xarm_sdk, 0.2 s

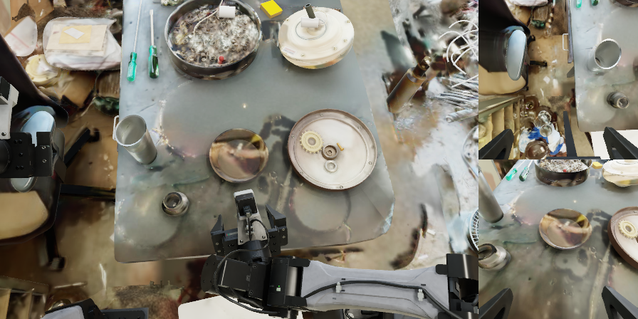R 197 -10 136, 84 12 -53, 15 -99 2, 92. L 281 356 296, 45 0 -89, -1 -100 -1, 92. Camera 6 10 885, 39 -2 -92, -5 -100 0
right.set_servo_cartesian([197.2, -9.9, 135.8, 177.6, -57.9, 10.8])
right.set_gripper_position(850)
left.set_servo_cartesian([281.4, 355.9, 296.0, -179.4, -26.8, -1.1])
left.set_gripper_position(850)

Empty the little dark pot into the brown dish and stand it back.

right.set_servo_cartesian([195.1, 64.0, 128.7, 189.0, -68.3, -0.5])
